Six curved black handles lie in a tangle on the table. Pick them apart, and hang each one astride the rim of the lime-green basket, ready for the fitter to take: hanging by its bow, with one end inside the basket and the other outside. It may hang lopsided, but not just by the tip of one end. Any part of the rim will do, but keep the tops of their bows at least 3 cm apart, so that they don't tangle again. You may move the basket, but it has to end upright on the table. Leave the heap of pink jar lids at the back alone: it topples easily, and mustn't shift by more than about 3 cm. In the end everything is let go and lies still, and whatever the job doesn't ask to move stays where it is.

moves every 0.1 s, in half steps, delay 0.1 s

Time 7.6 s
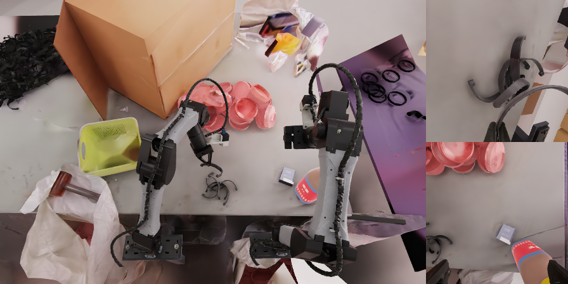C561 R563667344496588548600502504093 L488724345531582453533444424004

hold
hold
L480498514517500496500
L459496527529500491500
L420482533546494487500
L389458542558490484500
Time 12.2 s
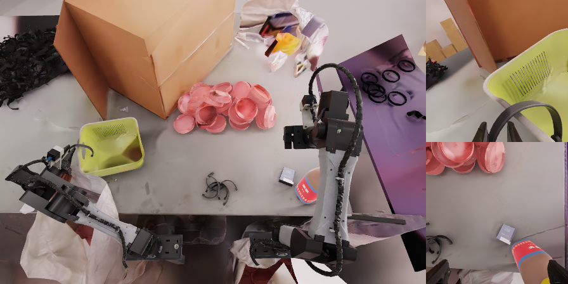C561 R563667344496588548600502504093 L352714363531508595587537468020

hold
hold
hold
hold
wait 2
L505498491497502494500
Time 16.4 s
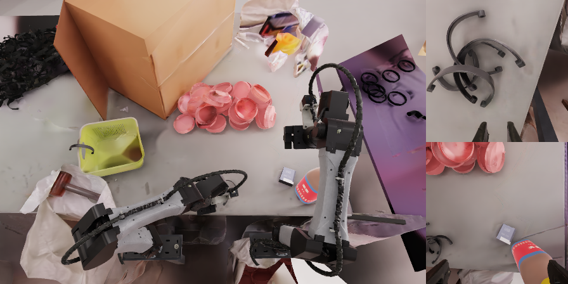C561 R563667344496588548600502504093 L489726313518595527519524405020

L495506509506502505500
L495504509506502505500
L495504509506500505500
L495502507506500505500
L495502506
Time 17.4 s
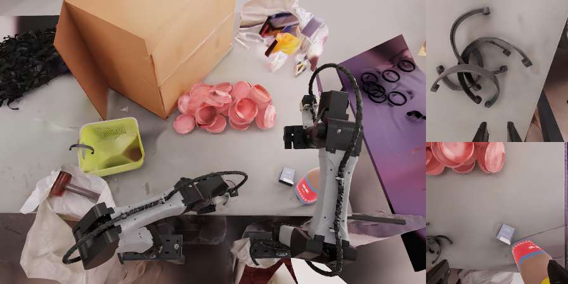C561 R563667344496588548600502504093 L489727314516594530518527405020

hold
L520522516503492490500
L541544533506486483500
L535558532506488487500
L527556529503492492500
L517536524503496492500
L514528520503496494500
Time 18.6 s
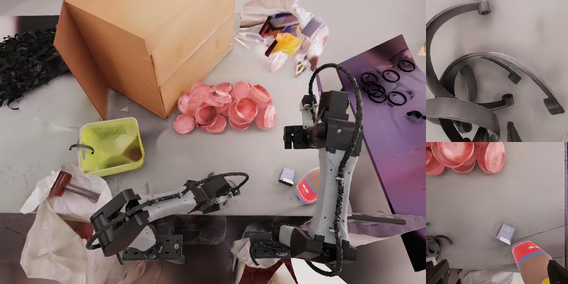C561 R563667344496588548600502504093 L491742318515594531522527406019

L502500500500500498495
L502500500500500498494
L502500500498500498495
L502500500498500500495
L502498500498500500495
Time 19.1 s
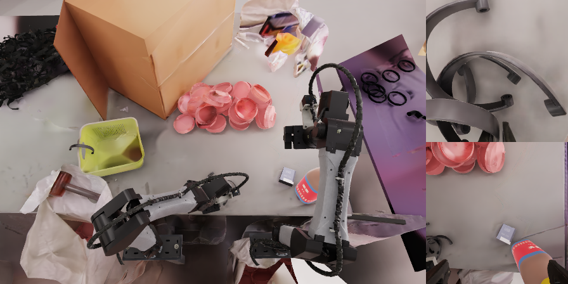C561 R563667344496588548600502504093 L491742318516594531523527406009

L504498500500500500495
hold
hold
L504498500
L504498500
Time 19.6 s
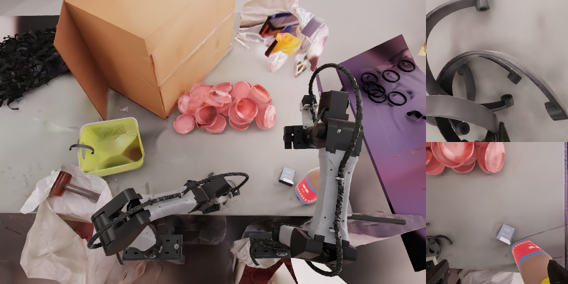C561 R563667344496588548600502504093 L491742318515594531523527406004

L494490495498500502507
L487484490495500506500
L481464488493500507500
L481446486493500507500
L498416500500500498500
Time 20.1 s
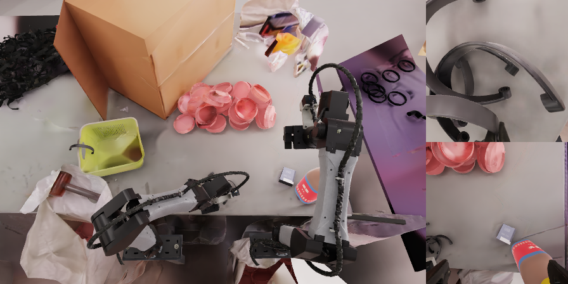C561 R563667344496588548600502504093 L490739317512595528522525406004

L513398510507500491500
L507426507505500493500
L498460500
L487492492
L487500492
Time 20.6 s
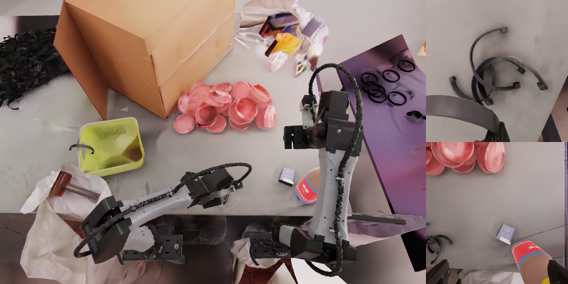C561 R563667344496588548600502504093 L492726319516594531523527406004

L493498495
L494496497
L496496498
L498496500
hold
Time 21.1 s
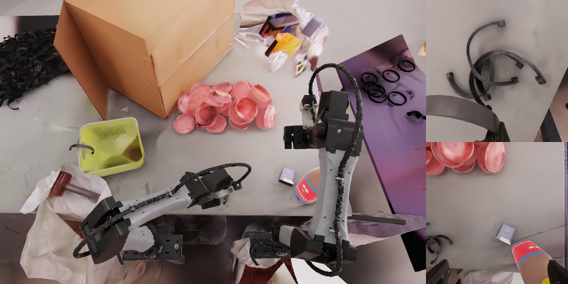C561 R563667344496588548600502504093 L492726319516594531523527406004

hold
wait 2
L492488497494502495500
L484472496487504488500
L464452516485504476500
L456438531484502468500
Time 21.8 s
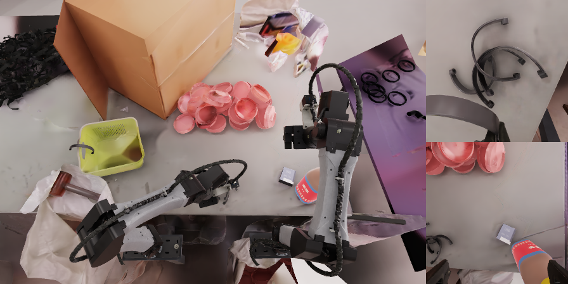C561 R563667344496588548600502504093 L486722321521594527528521406004

L442428554487498458500
L438424563487498452500
L431426573488494450500
L431426575488494448500
L433432577488492448500
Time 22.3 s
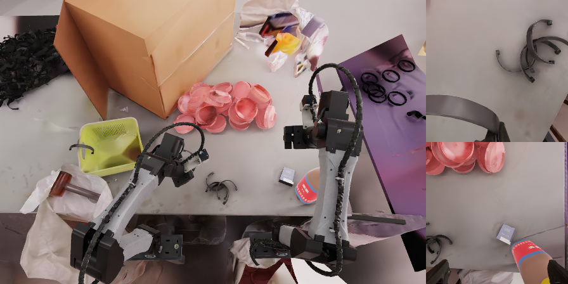C561 R563667344496588548600502504093 L466707339541587528549505413004

L431438577486490448500
L431440579486488448500
L428438580486486448500
L426440582486484446500
L424442582484484444500
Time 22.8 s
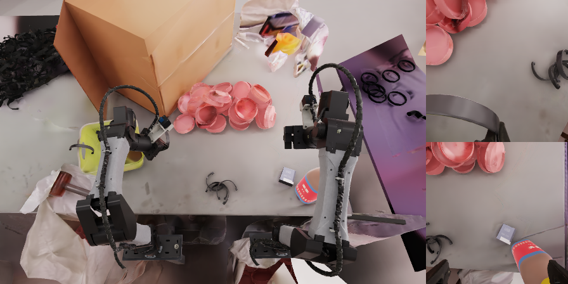C561 R563667344496588548600502504093 L447697358556576532562486423004

L422450582482482444500
L420454583483480442500
L416470585484480442500
L411482589486478442500
L407514590492478447500
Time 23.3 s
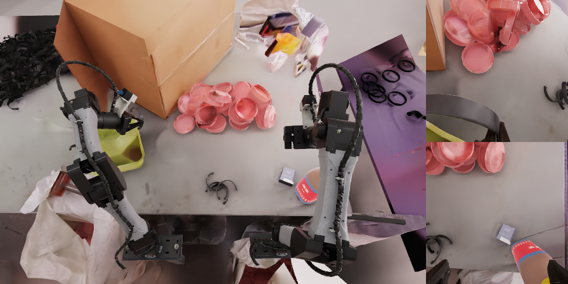C561 R563667344496588548600502504093 L423690379569561540568465435004

L405540590496478451500
L423572572497480455500
L441592556499482458500
L471596527496484461500
L486596515498486466500
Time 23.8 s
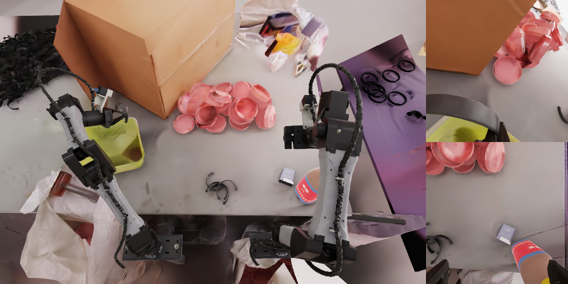C561 R563667344496588548600502504093 L405704392574546549567450446004

L498586504497492475500
L500570500498496484500
L502548500499498488500
L507544495496498485500
L508534497496500485500
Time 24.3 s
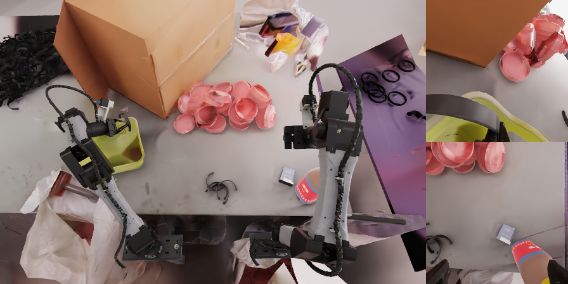C561 R563667344496588548600502504093 L405716390575543550565443450004

L508524499497500488500
L506518503497500488500
L506518503497500488500
L506518501497500488500
L506516501499500488500
L506512501499500490500
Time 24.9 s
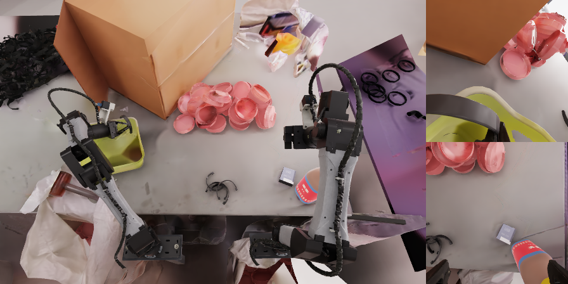C561 R563667344496588548600502504093 L406719390577541549563440451004

L504504500499500494500
hold
hold
hold
hold
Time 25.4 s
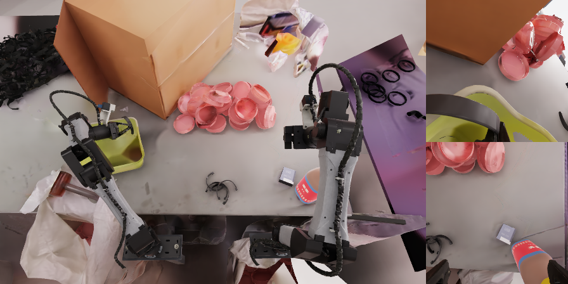C561 R563667344496588548600502504093 L406719390578539549562438451004

hold
L500500502500500500516
L500500500500500500516
L500502500500500500510
hold
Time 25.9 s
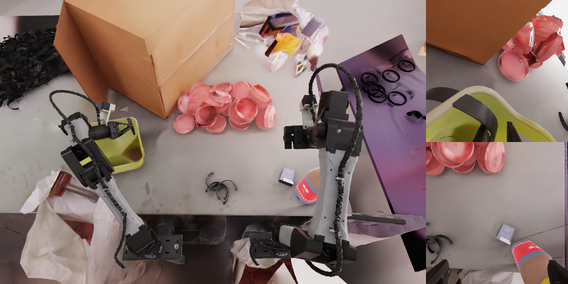C561 R563667344496588548600502504093 L406719390578539549562439451019

hold
hold
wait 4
L498492486496502500500
L493482471492502497500
L474468467490498503500
